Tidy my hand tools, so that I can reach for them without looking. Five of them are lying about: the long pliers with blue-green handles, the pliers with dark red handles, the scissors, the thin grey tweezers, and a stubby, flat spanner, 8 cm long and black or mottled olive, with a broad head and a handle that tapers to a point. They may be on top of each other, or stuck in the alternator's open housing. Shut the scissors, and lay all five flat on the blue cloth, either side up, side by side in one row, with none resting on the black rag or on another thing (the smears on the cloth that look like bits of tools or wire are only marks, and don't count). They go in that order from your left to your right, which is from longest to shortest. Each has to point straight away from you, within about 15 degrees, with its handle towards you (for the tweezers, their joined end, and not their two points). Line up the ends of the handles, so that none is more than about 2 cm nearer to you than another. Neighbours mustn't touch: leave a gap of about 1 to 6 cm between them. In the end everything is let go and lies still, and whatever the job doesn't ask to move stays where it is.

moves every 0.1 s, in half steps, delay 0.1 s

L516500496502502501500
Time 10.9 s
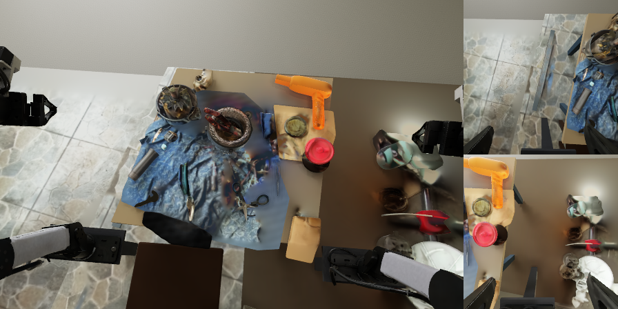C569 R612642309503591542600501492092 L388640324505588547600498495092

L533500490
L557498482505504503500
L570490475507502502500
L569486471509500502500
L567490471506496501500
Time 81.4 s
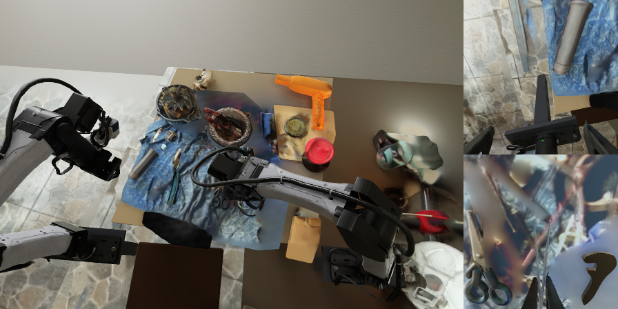C569 R509712295497600509600503493007 L411684304500600498592499461091

R517532492496500491494
R517532492496500491494
R517532492496500491494
R515526492496500493494
R507514496
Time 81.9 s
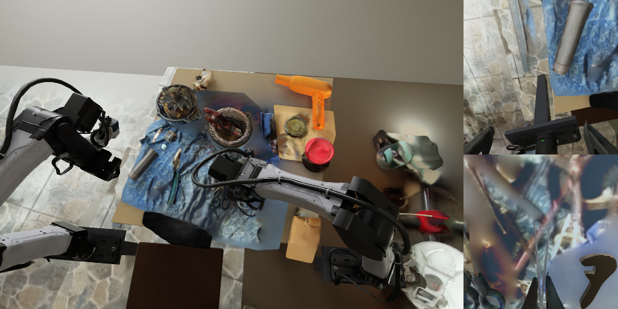C569 R511715293501600507600499493007 L411684304500600498592499461091

R502504500
hold
R500502500500500500524
R500504500500500500524
R500504500500500500517
hold
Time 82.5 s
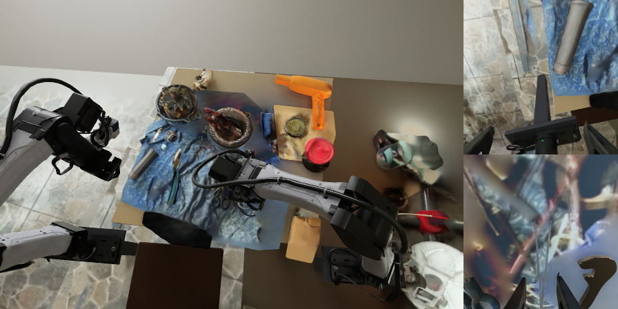C569 R511715294501600507600499493029 L411684304500600498592499461091

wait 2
R491476504501500506500
R480452511505500511500
R482436511505500511500
R482422511505500511500
R480422511505494513500
R479428513506490515500
R477430514506476517500
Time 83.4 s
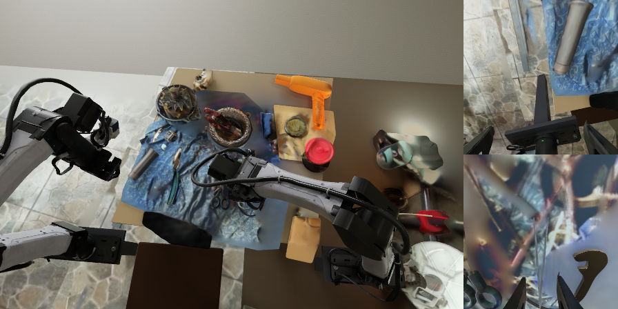C569 R511712294502600507600498495029 L411684304500600498592499461091

R473428515506466517500
R467422516509456520505
R460416520510450524505
R457408525513446528509
R452400530513444530507
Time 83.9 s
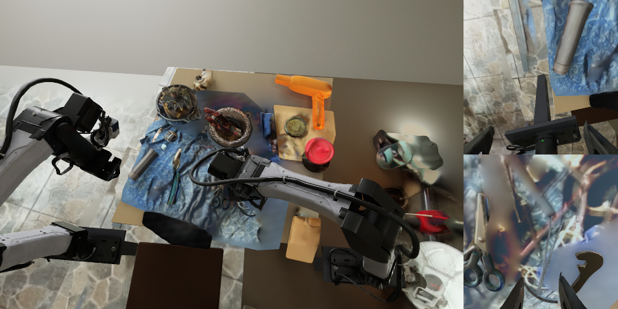C569 R508707295495600509598503521038 L411684304500600498592499461091

R454394540515444529511
R455390544518444531508
R456390550520444530511
R457390553521444528507
R457388560524444529510
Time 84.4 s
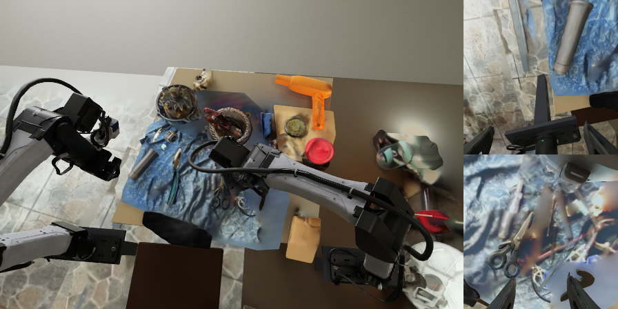C569 R502697303482598513586510550055 L411684304500600498592499461091

R460390563525444527507
R463398569527444526510
R462402573526444524507
R465414578526444521505
R468426580525444519500
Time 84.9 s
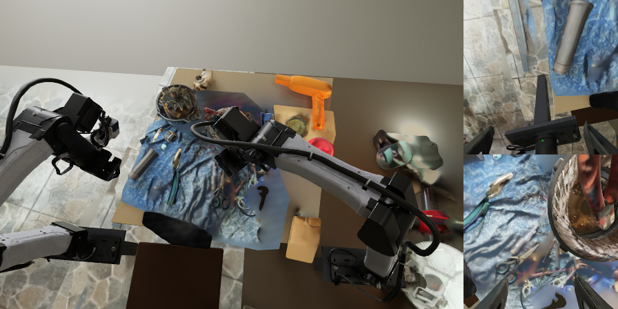C569 R496682319465592520566509574067 L411684304500600498592499461091

R478450553517456512500
R479454550519458512500
R478450553520460514500
R477448551520462514500
R482450552517466512500
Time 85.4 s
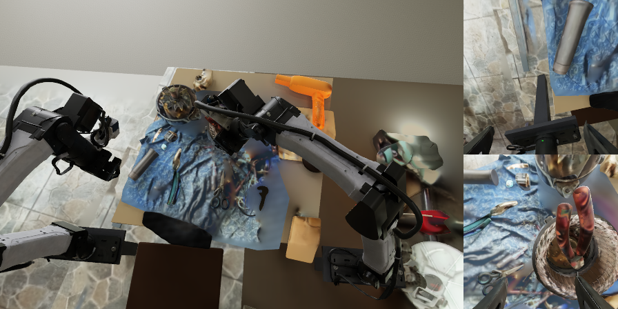C569 R493679329458588521551503586067 L411684304500600498592499461091

R484454543515470511500
R484458537515472511500
R487460530513476511500
R490460525511480512500
R490462519509484510500
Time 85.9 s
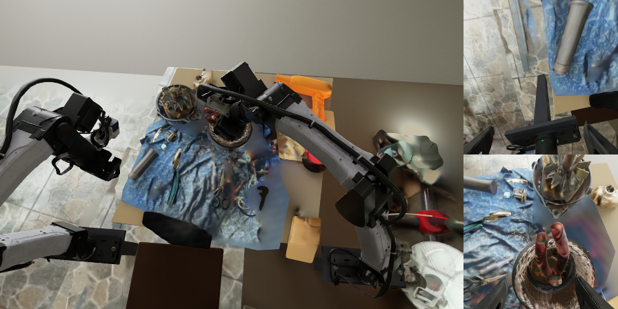C569 R491676337453585523539497592067 L411684304500600498592499461091

R492464516507484511500
R492468516506486509500
R492470518506486509500
R493470520506486509500
R495470514506488509500
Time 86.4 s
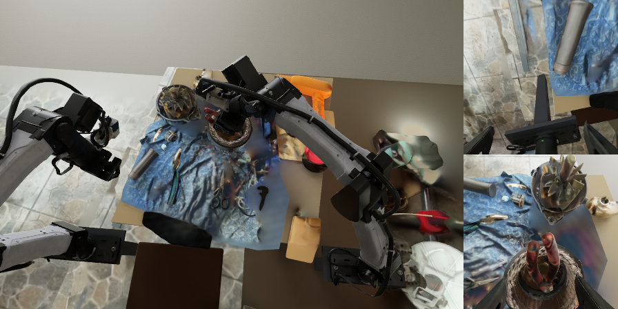C569 R490676341451584523534495594067 L411684304500600498592499461091

R496468507504490509500
R497468503502492510500
R494468501502494510500
R497468503502494510500
R497468503502494510500
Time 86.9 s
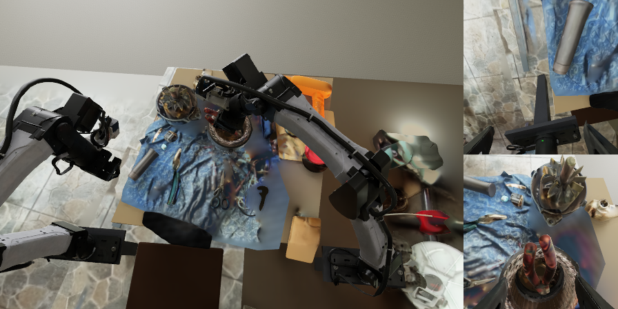C569 R490675341450584522532495595067 L411684304500600498592499461091

R497470503502496508500
R498478500501498506500
R498488499
R500496498
hold
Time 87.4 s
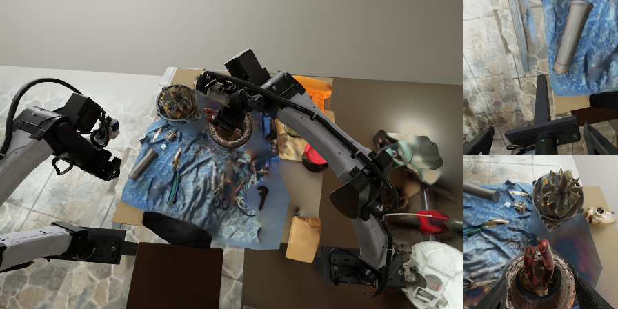C569 R490672341447582522531495595067 L411684304500600498592499461091

hold
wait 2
R496510501502498501500
R490522502
R486538501
R487548497496496499500
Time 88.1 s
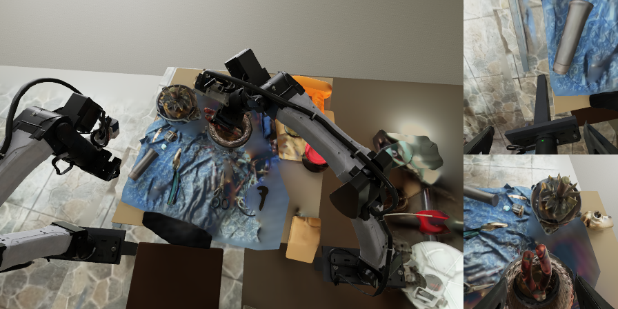C569 R488673343445580524531493595067 L411684304500600498592499461091

R487552499
R491552496495496497500
R492558494493498496500
R492558494492498494500
R493556496492498494500
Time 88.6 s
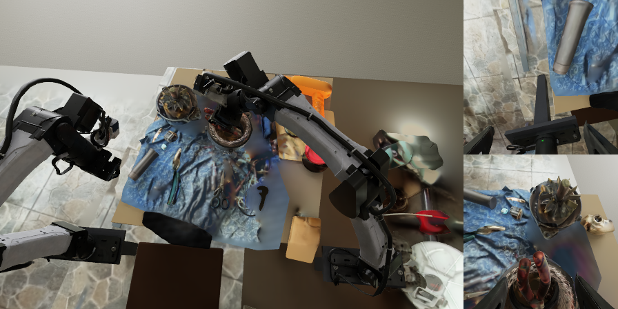C569 R487676344443579524530493595067 L411684304500600498592499461091

R491556498495498495500
R489550497495500497500
R490548494495500495500
R494548491492498494500
R496546491492500494500
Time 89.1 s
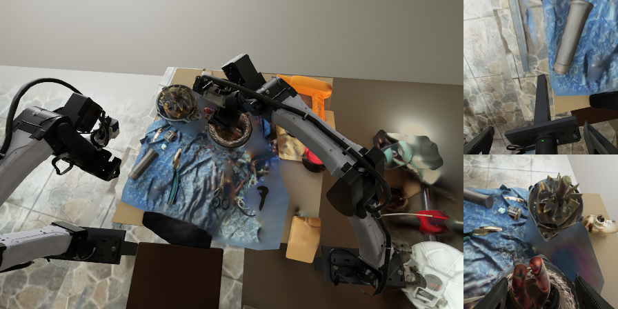C569 R486678345443579524530493595067 L411684304500600498592499461091

R496538491495500495500
R496530491
R495530489
R495530489495498495500
R497526488495500497500
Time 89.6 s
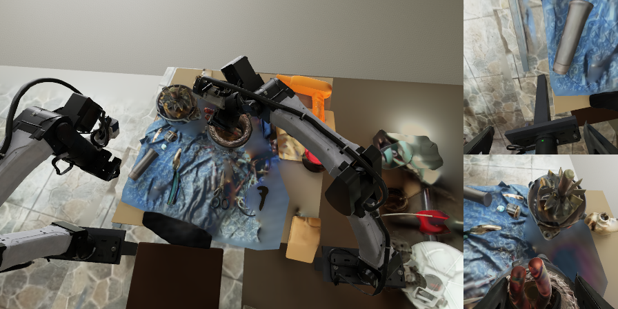C569 R486681345444580523530494595067 L411684304500600498592499461091

R496518491
R498514492
hold
hold
hold
